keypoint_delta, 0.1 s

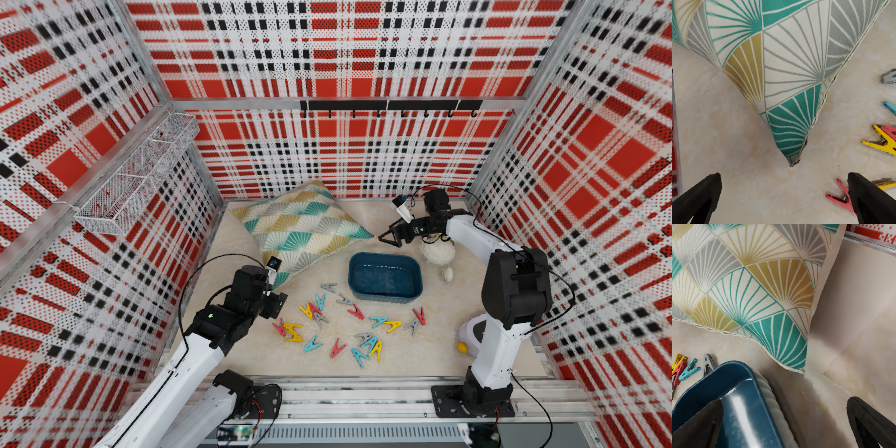R 177 662 515, -78 57 26, 52 36 78, 90. L -204 647 300, -4 73 68, 89 33 -30, 90. Camera 800, 0 77 64, 100 0 0

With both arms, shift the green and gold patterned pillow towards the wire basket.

R502501499497497490496500501 L499505498497507495492499499
